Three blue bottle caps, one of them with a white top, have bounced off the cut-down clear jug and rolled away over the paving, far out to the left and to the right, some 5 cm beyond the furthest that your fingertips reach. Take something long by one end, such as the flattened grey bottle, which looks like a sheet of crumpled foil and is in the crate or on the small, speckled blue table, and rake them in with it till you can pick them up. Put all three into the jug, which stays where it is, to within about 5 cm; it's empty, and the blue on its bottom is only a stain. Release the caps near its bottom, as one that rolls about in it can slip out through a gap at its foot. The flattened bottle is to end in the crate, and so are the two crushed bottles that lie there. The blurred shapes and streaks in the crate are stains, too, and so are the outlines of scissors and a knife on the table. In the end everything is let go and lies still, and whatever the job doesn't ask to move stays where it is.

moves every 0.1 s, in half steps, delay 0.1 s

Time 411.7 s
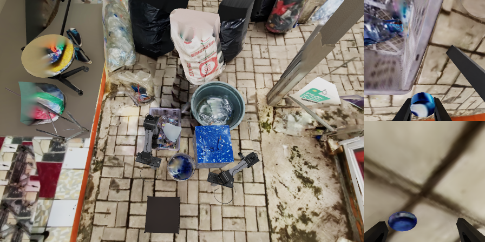C569 R670999337505600502585495552091 L440987364486596478521481404029

R482504489495500507500 L569490502513506494500
R480504489495500507500 L582488492511510494500
R480504489495500507500 L571490499511508492500
R480504489495500507500 L570490497511506492500
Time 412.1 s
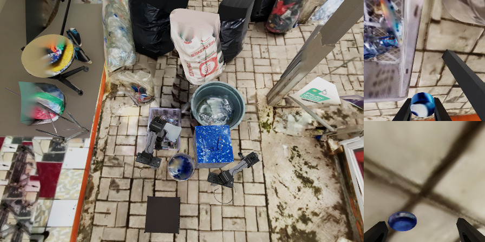C569 R670999337505600502585495552091 L449985361484597480511482402029

R480504489495500507500 L573490489511506492500
R480506489495500507500 L584488479511510492500
R482504489497500507500 L573490487509508491500
R482504491497500507500 L571490485508506489500
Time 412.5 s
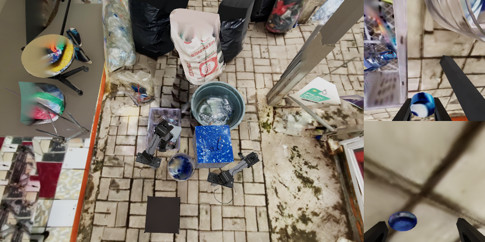C569 R670999337505600501585495552091 L459984356483597484501484401029

R482504491497500507500 L574490481508506489500
R482504491497500507500 L587488471508512489500
R482504491497500507500 L574490479506508489500
R482504491497500507500 L571492477506506489500
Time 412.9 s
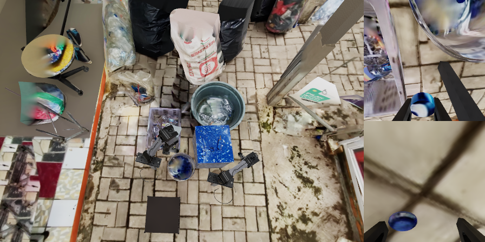C569 R670999337505600501585495552091 L466983351484598487493486401029

R482504491497500507500 L575492475506506489500
R487504492 L592492464508512487500
R489504494 L583492475506510487500
R491504493 L579496472506508485500
